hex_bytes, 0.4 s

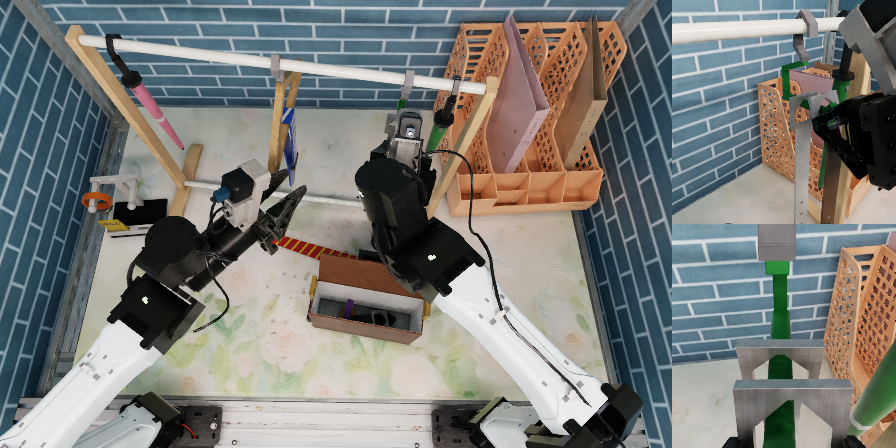R 101 566 363, 14 32 94, 99 -1 -15, 41. L -63 532 282, 70 0 71, 71 0 -70, 36. Camera 922, 0 92 38, 100 0 0

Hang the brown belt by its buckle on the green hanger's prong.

80F8097FD7F680380EFFF8008008008008008009CC
